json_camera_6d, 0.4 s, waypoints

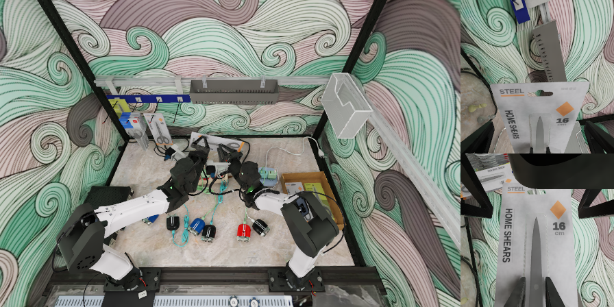R -39 -22 799, -57 -73 39, 29 -61 -74, 20. L -116 -28 775, 13 -75 65, 30 -59 -75, 94. Camera 883, -1 -64 -77
{"right": {"position": [-0.039, -0.022, 0.799], "rotation": [-0.771, 0.308, -0.557, 0.285, -0.615, -0.735], "gripper": 0.020}, "left": {"position": [-0.116, -0.028, 0.775], "rotation": [-0.946, -0.287, -0.152, 0.300, -0.592, -0.748], "gripper": 0.094}}

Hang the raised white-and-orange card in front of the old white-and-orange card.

{"right": {"position": [-0.039, -0.022, 0.799], "rotation": [-0.770, 0.315, -0.555, 0.283, -0.611, -0.739], "gripper": 0.014}, "left": {"position": [-0.116, -0.036, 0.782], "rotation": [-0.946, -0.286, -0.151, 0.298, -0.593, -0.748], "gripper": 0.078}}
